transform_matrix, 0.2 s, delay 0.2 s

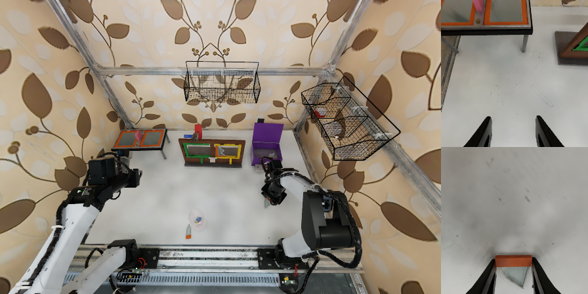R 247 -299 13, 1 0 -100, -71 -71 0, 37. L 288 318 199, 71 0 -71, 0 -100 0, 45. Camera -55 -54 801, 63 0 -78, 0 -100 0
right matrix: 0.708 -0.706 0.006 0.247 -0.706 -0.708 0.000 -0.299 0.004 -0.004 -1.000 0.013; gripper: 0.037
left matrix: 0.709 0.002 0.705 0.288 0.004 -1.000 0.000 0.318 0.705 0.003 -0.709 0.199; gripper: 0.045

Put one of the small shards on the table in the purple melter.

right matrix: 0.708 -0.706 0.001 0.247 -0.706 -0.708 0.000 -0.298 0.000 -0.001 -1.000 0.056; gripper: 0.032
left matrix: 0.708 0.002 0.706 0.288 0.005 -1.000 -0.002 0.318 0.706 0.004 -0.708 0.199; gripper: 0.046
